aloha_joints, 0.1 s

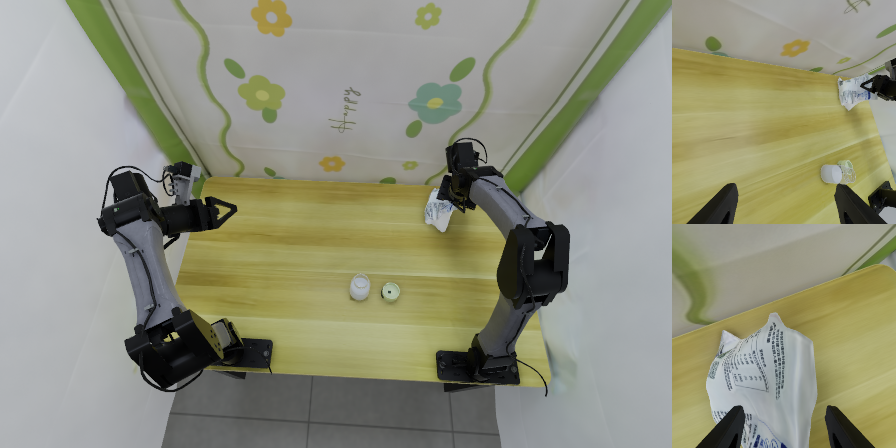R joints 10 109 85 -42 19 26, 450 -279 97, 42 -24 -87, -35 -93 9, 57. L joints 31 71 72 -72 53 22, 270 322 258, 58 -57 -58, -20 -79 58, 67. Camera -121 42 946, 47 2 -88, 6 -100 0
[0.547, 1.244, 1.265, -1.264, 0.925, 0.387, 0.73, 0.181, 1.902, 1.484, -0.732, 0.332, 0.449, 0.61]

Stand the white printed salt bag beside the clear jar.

[0.547, 1.244, 1.265, -1.264, 0.925, 0.387, 0.74, 0.181, 1.902, 1.484, -0.732, 0.332, 0.449, 0.62]
